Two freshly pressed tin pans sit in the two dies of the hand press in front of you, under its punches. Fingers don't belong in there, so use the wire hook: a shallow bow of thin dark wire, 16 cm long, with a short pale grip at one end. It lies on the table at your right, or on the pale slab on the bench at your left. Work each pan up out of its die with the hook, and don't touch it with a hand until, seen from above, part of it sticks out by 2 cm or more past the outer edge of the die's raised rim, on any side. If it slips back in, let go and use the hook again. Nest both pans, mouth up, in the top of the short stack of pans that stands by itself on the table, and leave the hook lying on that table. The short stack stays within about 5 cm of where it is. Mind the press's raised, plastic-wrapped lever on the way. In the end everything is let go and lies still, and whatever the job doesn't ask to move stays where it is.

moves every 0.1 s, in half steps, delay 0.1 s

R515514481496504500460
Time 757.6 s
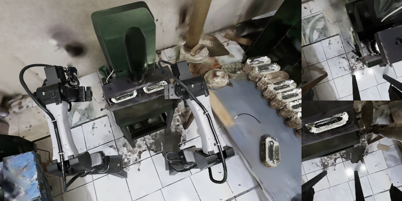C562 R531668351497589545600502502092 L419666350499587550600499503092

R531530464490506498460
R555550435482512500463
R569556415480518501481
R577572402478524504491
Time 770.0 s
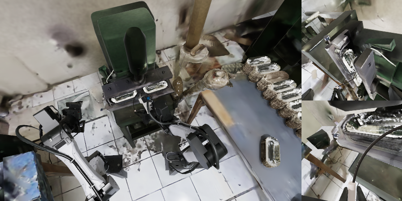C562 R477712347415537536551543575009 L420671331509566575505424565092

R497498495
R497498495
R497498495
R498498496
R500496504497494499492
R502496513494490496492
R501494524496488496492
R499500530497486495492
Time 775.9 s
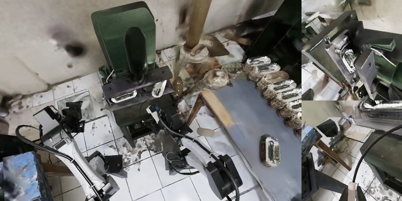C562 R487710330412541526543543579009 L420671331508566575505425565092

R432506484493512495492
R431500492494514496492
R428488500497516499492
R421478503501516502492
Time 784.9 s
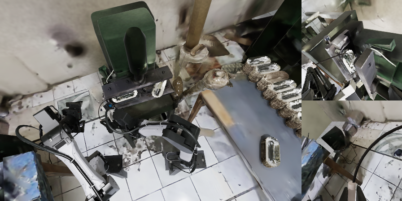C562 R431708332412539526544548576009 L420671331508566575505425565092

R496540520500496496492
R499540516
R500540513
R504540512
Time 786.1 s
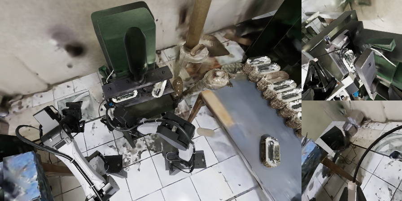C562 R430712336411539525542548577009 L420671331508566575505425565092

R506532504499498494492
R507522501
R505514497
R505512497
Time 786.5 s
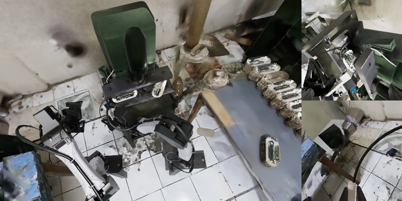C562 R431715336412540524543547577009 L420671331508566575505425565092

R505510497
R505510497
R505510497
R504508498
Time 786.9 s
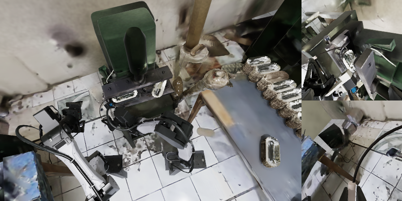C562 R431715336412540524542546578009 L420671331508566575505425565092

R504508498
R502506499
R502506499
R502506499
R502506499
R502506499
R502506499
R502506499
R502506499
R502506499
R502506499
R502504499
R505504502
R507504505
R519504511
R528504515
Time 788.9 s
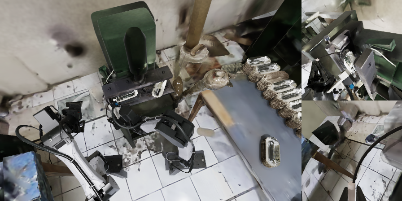C562 R438721339414545525547548574009 L420671331508566575505425565092

R527454487508494507492
R527452487511494508492
R524448486511494508492
R523446484512496510492
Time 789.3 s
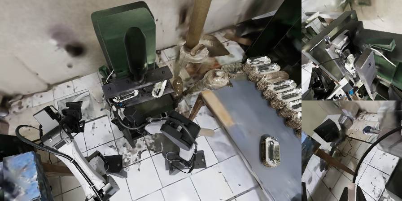C562 R444720337414546524546549574009 L420671331508566575505425565092

R521442483513496509492
R520440481513496509492
R515448481511494508492
R511456481510494506492
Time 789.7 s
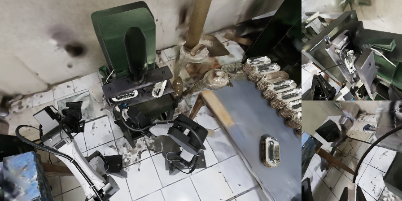C562 R449717335414544524546549574009 L420671331508566575505425565092

R507462483510494506492
R507466483510494506492
R506470481509494505492
R505470482509494505492
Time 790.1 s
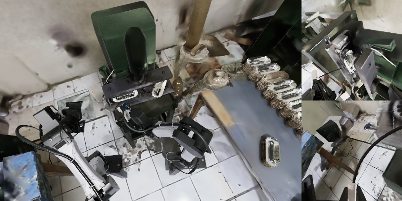C562 R451716333414544524546549574009 L420671331508566575505425565092

R500468487510496506492
R493458495512496510492
R487446500515494513492
R485444501517494512492
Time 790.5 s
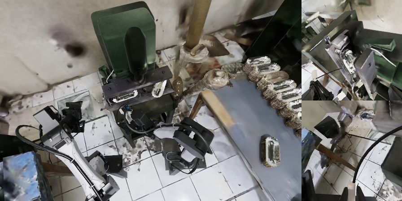C562 R453719331415547523548550572009 L420671331508566575505425565092

R484444499517494512492
R485442501517494512492
R485450501516494510492
R487464500512494507492
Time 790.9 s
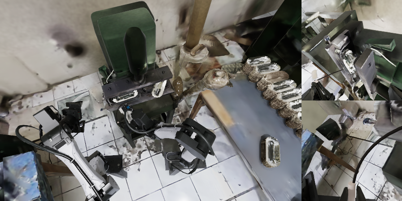C562 R453716331414545524546550573009 L420671331508566575505425565092

R487474500510496506492
R487478502507498505492
R490482503504498504492
R496488504
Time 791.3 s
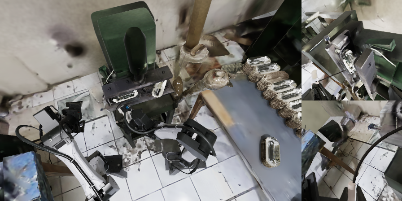C562 R452713331413542524544547576009 L420671331508566575505425565092

R499494503
hold
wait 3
R495492494496496504492
R488486484493488508492
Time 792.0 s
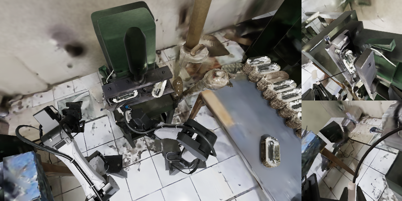C562 R451712331412541524543547577009 L420671331508566575505425565092

R470478475490482512492
R455476468487478513492
R435490476487484509492
R421516481487490500492
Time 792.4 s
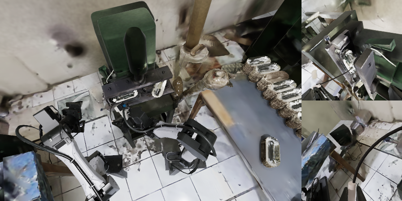C562 R446705329407533516532550580009 L420671331508566575505425565092

R421536499488496493492
R427540520490500494492
R448546539492504493492
R467554545492504493492
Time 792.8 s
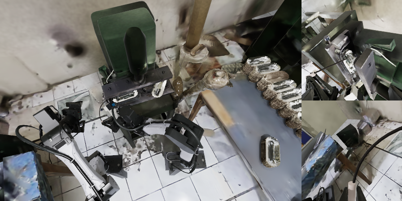C562 R433705329406532510527553580009 L420671331508566575505425565092

R485558538492504493492
R497560530493504495492
R508558525493502495492
R516556523492502493492
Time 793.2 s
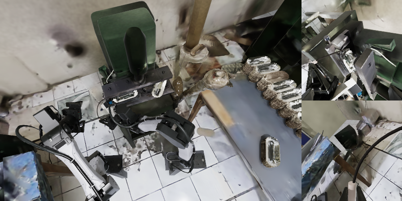C562 R429709334406531511527553580009 L420671331508566575505425565092

R525552523493502490492
R529548519493502490492
R527548514493500490492
R528550506493500490492
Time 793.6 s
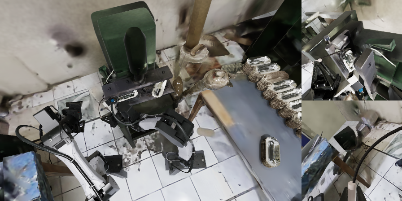C562 R431710337405531511527554580009 L420671331508566575505425565092

R530550503493500490492
R534550501493500490492
R532550502492502488492
R531544500495502489492
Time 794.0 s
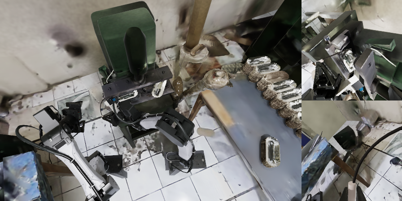C562 R433711339405531511527554580009 L420671331508566575505425565092

R531540500496502491492
R530538498496502491492
R526532498494502492492
R521528497495500494492
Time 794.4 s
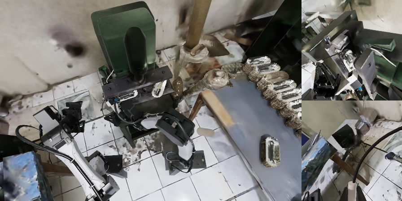C562 R434712339406532511528554579009 L420671331508566575505425565092

R521528497495500494492
R521528497496502493492
R520528499496502493492
R515522499497502495492
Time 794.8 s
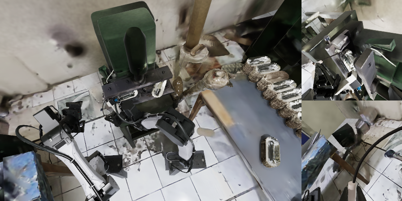C562 R435714339406533510528555579009 L420671331508566575505425565092

R510514502
R506508499
R502504499
hold
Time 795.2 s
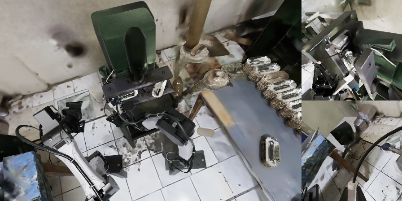C562 R437716339407535510529555578009 L420671331508566575505425565092

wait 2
R504500500
R509500500
R520498499
R527496500
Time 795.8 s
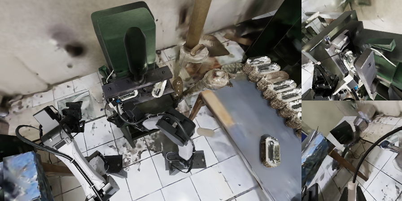C562 R438716338407535510530555578009 L420671331508566575505425565092

R530492494
R530488488
R527486482
R526484480
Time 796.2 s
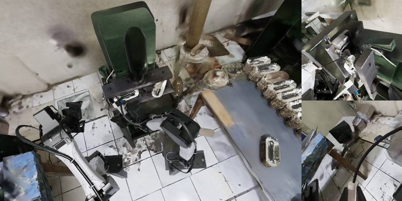C562 R443715338407535512531555578009 L420671331508566575505425565092

R526486480
R524488481
R517494485
R513498487
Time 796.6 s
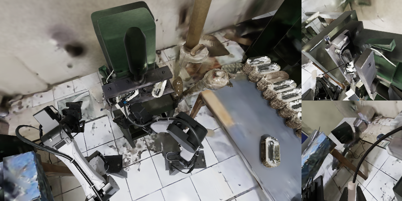C562 R447712335407534512530554579009 L420671331508566575505425565092

R513504485
R514506484
R511506486
R509504487
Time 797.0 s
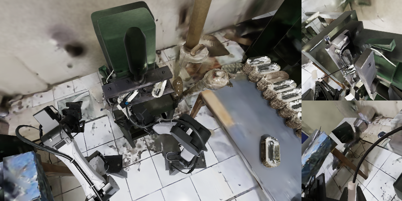C562 R450711333407534512530554579009 L420671331508566575505425565092

R509506487
R507506488
R505506491
R501506493
